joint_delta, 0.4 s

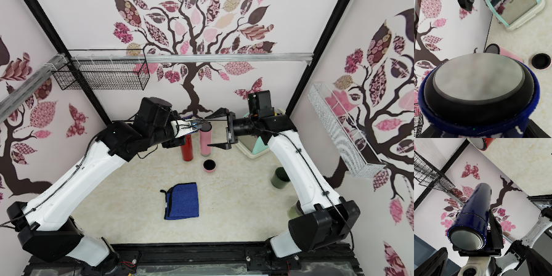R joints 13 90 97 -47 -60 101, 336 -75 365, 18 92 -34, -77 -9 -63, 90. L joints -41 95 109 -51 -12 51, 364 31 354, 73 -35 -59, -67 -22 -71, 66. Camera -58 -56 798, 64 -1 -77, -2 -100 0

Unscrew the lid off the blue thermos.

R502501506503503502501 L491529526427473534459
